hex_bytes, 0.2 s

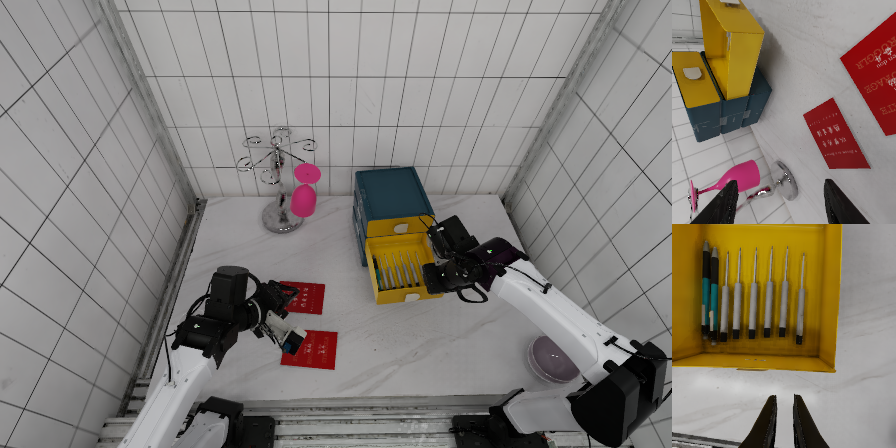R 242 704 416, -6 92 39, 99 -1 16, 15. L -105 711 361, 57 62 53, -45 78 -43, 59. Camera 906, 0 77 64, 100 -1 0

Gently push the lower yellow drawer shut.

75F78678E808A537E9D9A8008008008008008005C4
